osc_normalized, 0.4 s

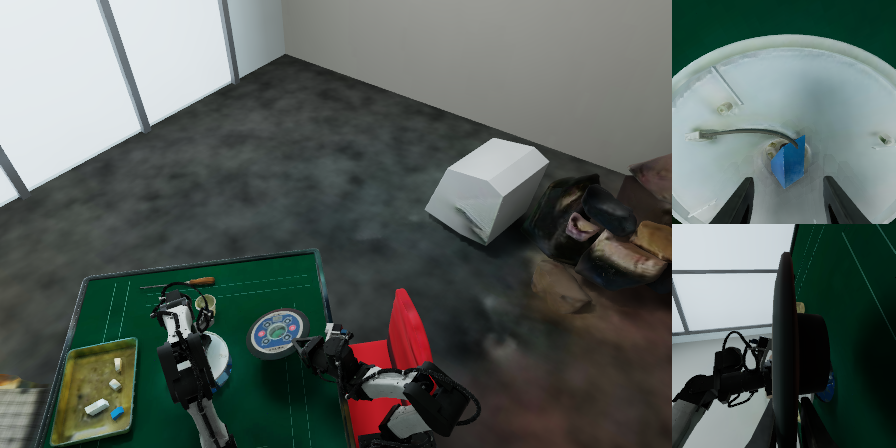R 259 19 157, 70 67 -25, -18 -17 -97, 17. L 313 320 72, 5 -1 -100, -43 -90 -1, 49. Camera -439 4 1328, 70 -10 -71, -14 -99 0

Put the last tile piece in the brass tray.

[0.003, 0.000, 0.002, 0.000, 0.000, 0.000, 1.00, -0.001, -0.005, -0.028, 0.001, -0.004, 0.007, -0.06]
